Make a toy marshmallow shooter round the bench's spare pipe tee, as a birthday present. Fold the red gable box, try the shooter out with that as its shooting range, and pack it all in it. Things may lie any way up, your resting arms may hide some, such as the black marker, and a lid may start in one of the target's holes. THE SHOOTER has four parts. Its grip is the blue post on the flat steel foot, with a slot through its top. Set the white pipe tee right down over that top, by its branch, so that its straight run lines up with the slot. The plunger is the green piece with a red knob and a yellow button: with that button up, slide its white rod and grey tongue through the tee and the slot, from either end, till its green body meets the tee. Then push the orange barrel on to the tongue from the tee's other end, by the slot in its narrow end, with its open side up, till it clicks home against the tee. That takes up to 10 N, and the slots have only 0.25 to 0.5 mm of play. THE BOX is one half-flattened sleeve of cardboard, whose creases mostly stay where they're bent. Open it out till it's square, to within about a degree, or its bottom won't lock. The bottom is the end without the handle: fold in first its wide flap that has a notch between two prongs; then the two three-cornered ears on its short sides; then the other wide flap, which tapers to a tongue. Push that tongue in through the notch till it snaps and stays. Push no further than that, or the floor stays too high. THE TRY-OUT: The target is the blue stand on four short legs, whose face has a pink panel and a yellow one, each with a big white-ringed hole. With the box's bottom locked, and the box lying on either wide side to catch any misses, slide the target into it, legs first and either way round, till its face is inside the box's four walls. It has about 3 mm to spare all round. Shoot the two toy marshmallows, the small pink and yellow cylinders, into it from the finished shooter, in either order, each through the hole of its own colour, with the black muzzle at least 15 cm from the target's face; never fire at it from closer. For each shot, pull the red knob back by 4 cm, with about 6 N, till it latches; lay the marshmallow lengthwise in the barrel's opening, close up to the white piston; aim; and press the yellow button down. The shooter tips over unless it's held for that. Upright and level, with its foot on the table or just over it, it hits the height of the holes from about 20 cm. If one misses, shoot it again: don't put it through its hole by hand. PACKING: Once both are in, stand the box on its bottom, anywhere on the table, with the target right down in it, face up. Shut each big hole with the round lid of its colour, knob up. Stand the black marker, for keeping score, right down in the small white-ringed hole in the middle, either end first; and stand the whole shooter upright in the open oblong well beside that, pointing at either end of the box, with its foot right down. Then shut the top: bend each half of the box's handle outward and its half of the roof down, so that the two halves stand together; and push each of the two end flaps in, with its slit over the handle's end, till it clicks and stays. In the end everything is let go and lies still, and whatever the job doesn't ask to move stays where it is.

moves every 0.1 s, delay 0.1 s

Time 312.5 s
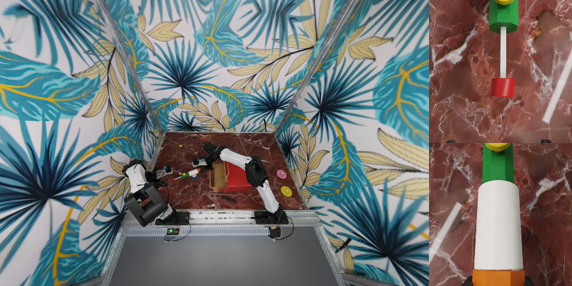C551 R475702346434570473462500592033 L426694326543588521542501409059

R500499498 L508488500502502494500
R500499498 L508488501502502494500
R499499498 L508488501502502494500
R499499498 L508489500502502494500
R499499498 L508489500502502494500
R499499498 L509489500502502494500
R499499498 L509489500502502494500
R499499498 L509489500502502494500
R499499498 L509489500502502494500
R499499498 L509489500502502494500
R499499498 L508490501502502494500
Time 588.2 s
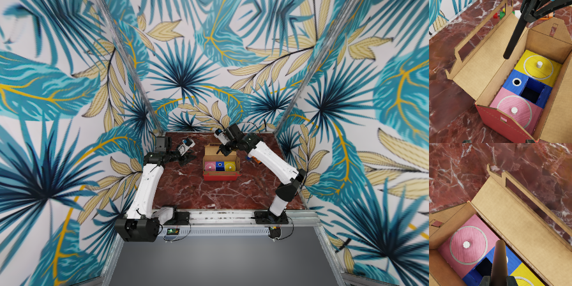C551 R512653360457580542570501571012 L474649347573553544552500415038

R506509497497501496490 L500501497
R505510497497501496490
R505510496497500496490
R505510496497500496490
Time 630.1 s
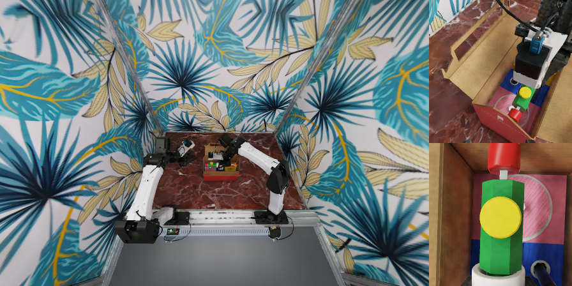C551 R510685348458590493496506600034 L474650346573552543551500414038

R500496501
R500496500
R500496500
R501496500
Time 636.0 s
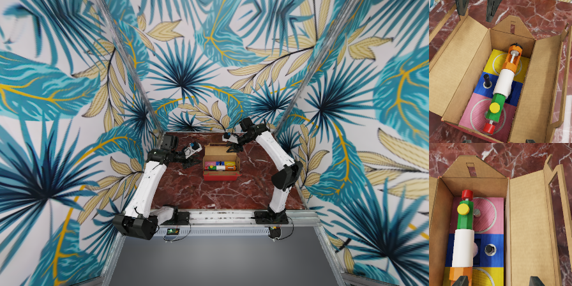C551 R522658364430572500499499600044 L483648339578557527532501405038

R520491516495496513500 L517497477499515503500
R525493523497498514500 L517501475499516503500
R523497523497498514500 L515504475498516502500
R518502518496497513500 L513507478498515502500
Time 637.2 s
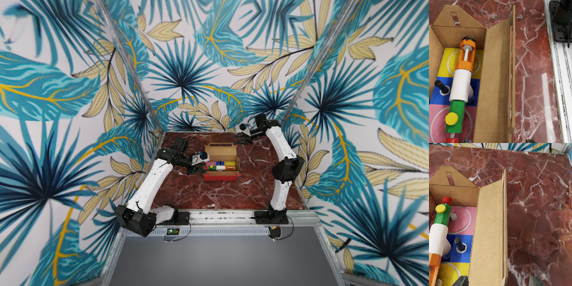C551 R537653378414552502499494600044 L491655327578562504506498400038

R499522507492499502500 L503507492501504499500
R499522506492499502500 L503506493501504499500
R499520504492499501500 L503502494501504498500
R498517502492499501500 L503500494501503498500
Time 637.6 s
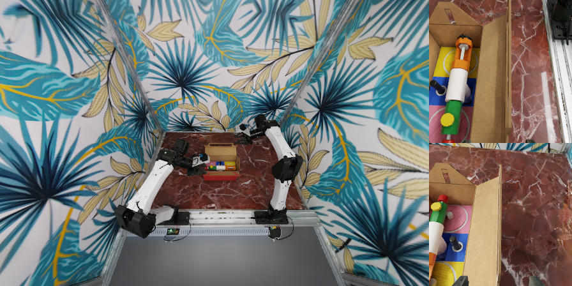C551 R537655380414551502499494600044 L491657327578563503504499400038

R498516501492499501500 L502500494501503498500
R498516501492499501500 L502499494
R498516501492499501500 L502499494
R498515500492499501500 L502498494
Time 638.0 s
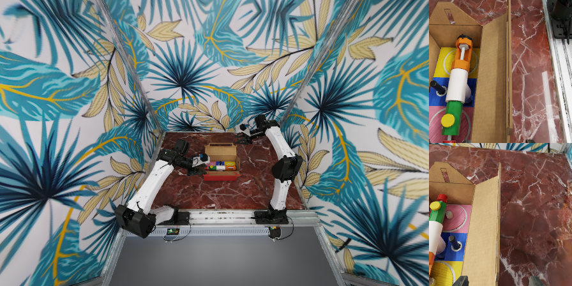C551 R537656380414551502499494600044 L491657327578563503504500400038

R498515501492499501500 L502499494
R498515500492499501500 L502499494
R498515500492500501500 L502499494
R498515500492500501500 L502499493
R498515500492500500500 L502499493
R498513500492500500500 L502498494
R498513500492500500500 L502498495
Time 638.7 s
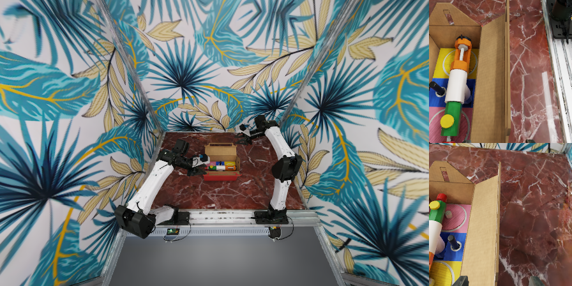C551 R537656380414550502499493600044 L491657326578562503503500400038

R499513500492500500500 L502499495
R499513500492500500500 L502499496
R499513500492500500500 L502499496
R499512500492500500500 L501499496
R499512500492500500500 L501499496
R498511500493500501500 L501499496
R498508500495500501500 L501499496
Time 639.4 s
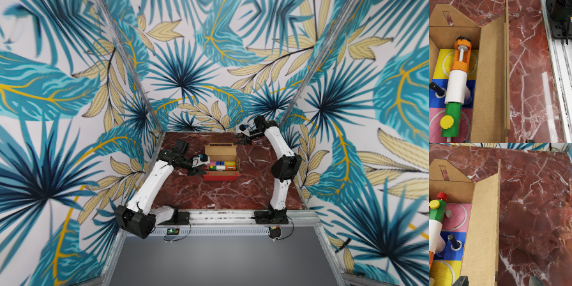C551 R537658380414551501499495600044 L492657326578562502503500400038

R498507499495500501500 L501499496
R499507499494500501500 L501499496
R499507499494500501500 L501500496
R499507499494500501500 L501500497
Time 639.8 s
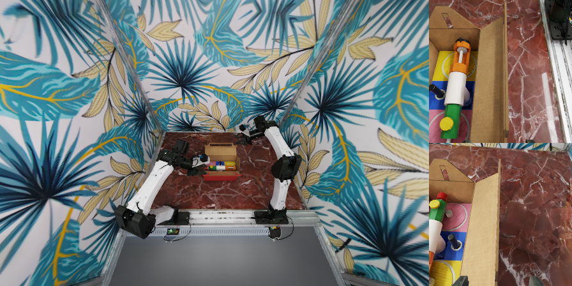C551 R537658380414551501498495600044 L492657326579561502502501400038

R499507499494500501500 L500500497
R499507499494500501500
R499506499495500500500
R499505500497500500500
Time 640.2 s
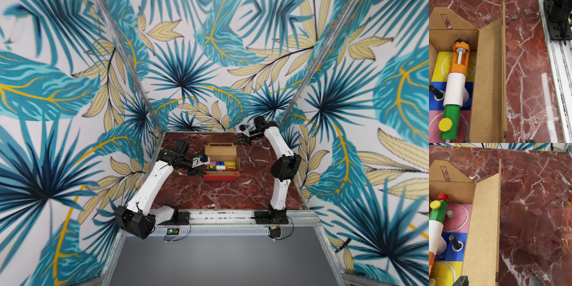C551 R537659380413550500498497600044 L492657326579561502502501400038

hold
hold
hold
hold
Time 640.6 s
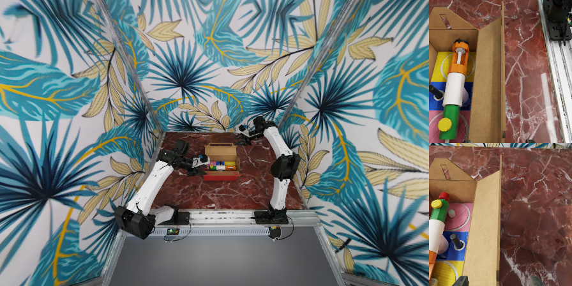C551 R537660380413550499498499600044 L492657325579561502502500400038

hold
hold
R494502500 L507505500501500500500
R488506499501500500500 L513509499503500500500
R483510498502501500500 L517513500505500500500
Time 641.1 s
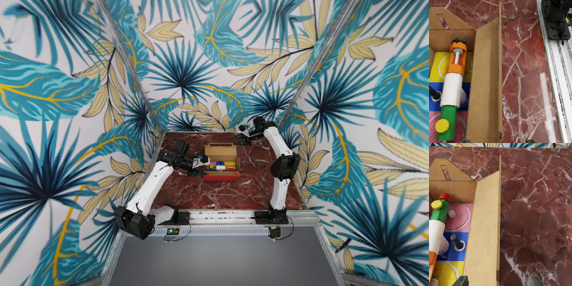C551 R537660381413550499499500600044 L493658324579561500500500400038

R479511496 L517513506507497501500
R478504496506500500500 L517512511509496501500
R480498498509501500500 L518512513509495501500
R488494499509502499460 L512507514508494500462
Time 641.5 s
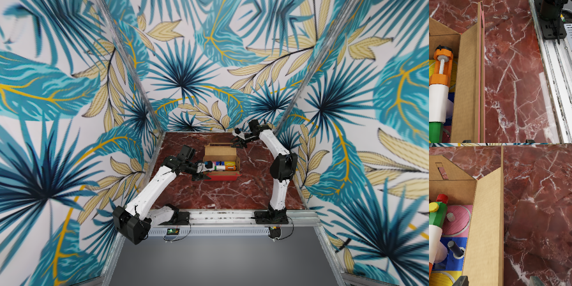C551 R531667379413549497498504600044 L499663321579561499495504400038

R494493501508502499460 L506502515506494500462
R499492502507502498478 L502498515505494500485
R500494501506501498500 L502497511504496500500
R500494500506501498500 L502497510504497500500
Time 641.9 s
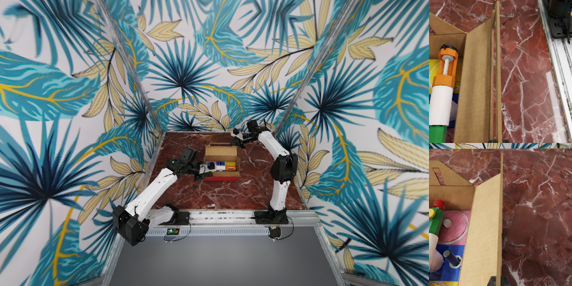C551 R528667379413548498499502600003 L500665322579561503498507400004

R500494500506501498500 L502498509503498500500
R500488495505501498499 L502493513503498500498
R500483490505500498499 L502488518502498500498
R500479484504500498499 L502484524
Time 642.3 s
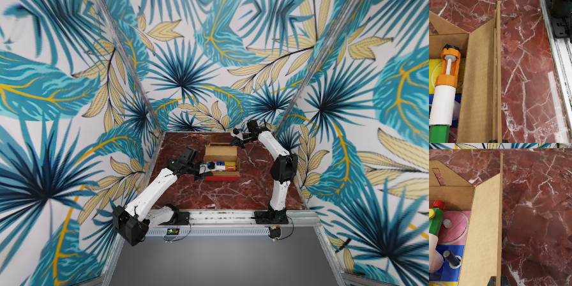C551 R528667379413548499500502600003 L500664323579562504499507400003

R500477479503500498499 L502482527
R500479476502500498499 L501485527
R500482474 L501488527
R500486474501501498499 L501491529
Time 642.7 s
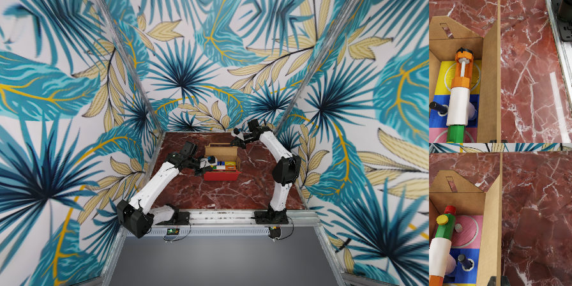C551 R528662375413548498499503600003 L501660329578562504500506400002

R500489473 L501494531502500499499
R500493474501501498499 L501498532
R500496475 L501502532
R500496482 L502504523
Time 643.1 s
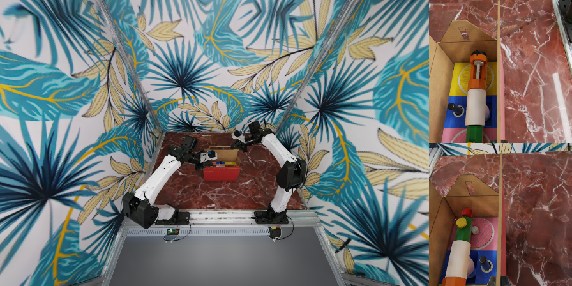C551 R528661367413548496499506600003 L501658336579562505500507400002

R500498484502500498499 L502506521
R500500485 L502508519
R500501483501500498499 L502509520
R500501485 L502508516
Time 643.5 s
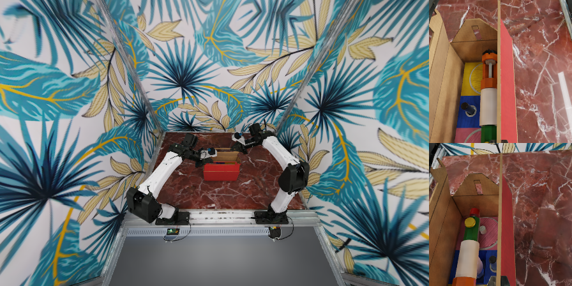C551 R528661363413548496500507600003 L501659341579561506500510400002

R500501488 L502508512497500499499
R500502487 L502507511496500499499
R500503487 L502508511496500499499
R500504487501500498499 L502509511496500499499
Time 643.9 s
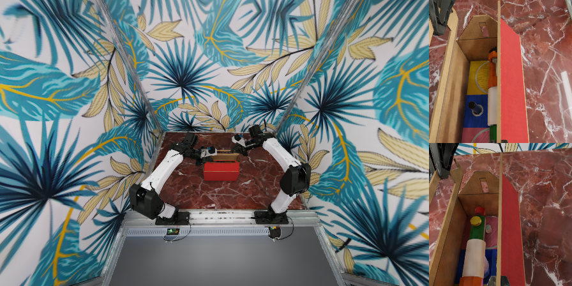C551 R528662361413548496500508600003 L501660344579561506500510401002

R500504488 L502509511497500499499
R500503490 L502507508497500499499
R500502491 L502506506496500499499
R500500493 L502504504496500499499
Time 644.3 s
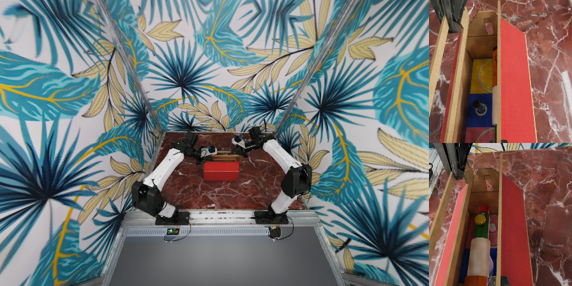C551 R528664359413548495500509600003 L501662346579561506500510400002

R500500493 L502504504497500499499
R500500493 L502504504497500499499
R500500494 L502503503497500499499
R500500494 L502503503497500499499
R500500493 L501503504497500499499
R500500493 L502503504497500499499
R500500494 L502504503496500499499
R500500493 L502503503497500499499
R500500494502500498499 L502503504497500499499
R500500494502500498499 L501503504497500499499
R500500494502500498517 L502504504496500499517
R500500493502500498517 L502503504497500499517
R500500493502500498512 L501503504497499500512
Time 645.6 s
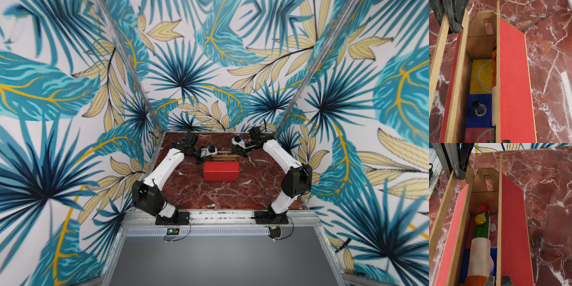C551 R528664359413548495500509600012 L501662346579561505500509400012

R500499495503500498500 L500502505
R501499498503500498500 L500502505
R501500498503500498500 L500502506
R509495498503500498500 L493497505
R515492499503500498500 L488492505
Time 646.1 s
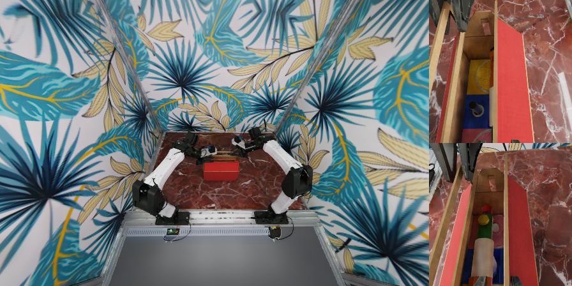C551 R528664358413548495499510600018 L501662345579561504499507400018

R519489499503500498500 L484488505
R516488501504500499500 L488489506
R513489499504499499500 L490492503
R511490498504499500500 L491494502
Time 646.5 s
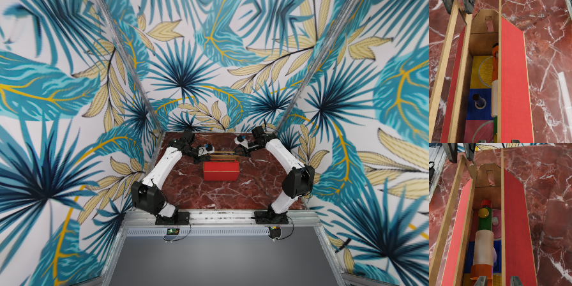C551 R533662358413550496501510599018 L497660346579561505501507400018

R509490498504498500500 L491492504
R509489499504498500500 L491491505
R509488499504498501500 L492492505
R509490499503499501500 L492494504
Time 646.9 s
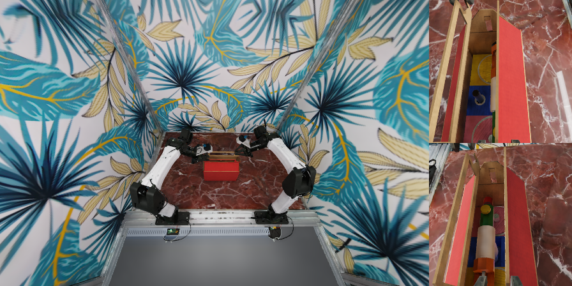C551 R535660358414550496501509600018 L494658345579561505500507400018

R508493499 L492495504
R505494499 L495496505
R503494499502498501500 L497497505
R501495500503498501500 L498499506
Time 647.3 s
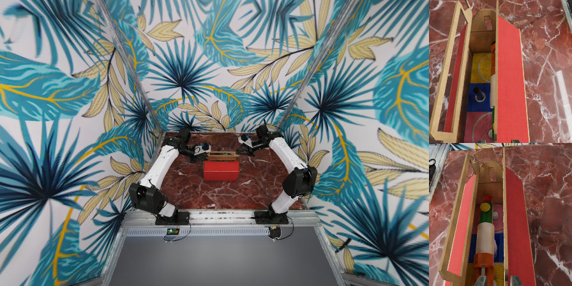C551 R537659358414551496501509600018 L493656345579561504500507400018

R501495500502498501500 L498499506
R500496501 L499499507
R500497501 L499499507
R500498502 L499499508
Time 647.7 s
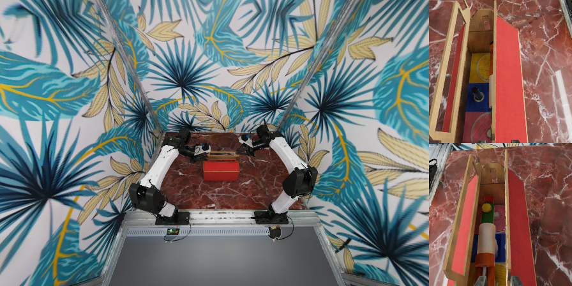C551 R538658357414550496500508600018 L493656344579561504500507400018

L499499508
R501499502 L499499508
R500499502 L499499508
R500499502 L499499507
R500499502 L499500506
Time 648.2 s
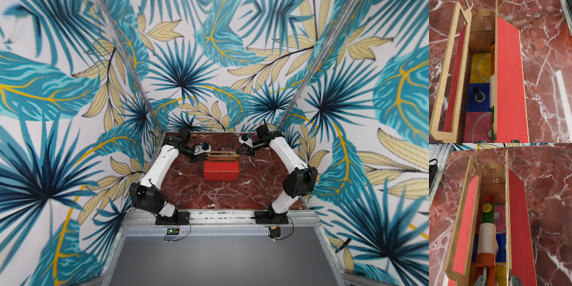C551 R538658357414550496500508600018 L493656345579561504500507400018

R500499502 L499500503
R500499502 L499500503
R500499502 L499500503
R500499502 L500500503
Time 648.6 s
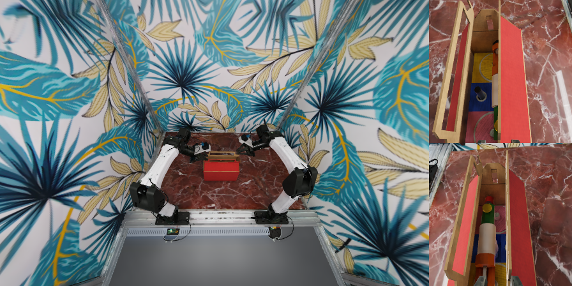C551 R538658357414550496500508600018 L492656346579561504500507400018

R500499502 L500500502
L500500502
L500500502
L500500502
